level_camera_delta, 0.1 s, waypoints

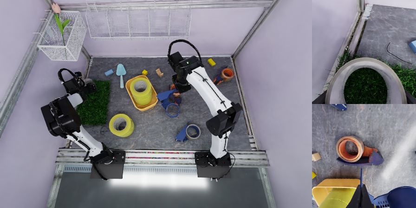R 114 673 368, 2 99 15, 36 13 -92, 3. L -500 807 473, -17 65 74, 97 0 22, 87. Camera 851, -3 93 38, 100 3 0

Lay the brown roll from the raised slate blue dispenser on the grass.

R500501500500500500497 L502505499500501499505
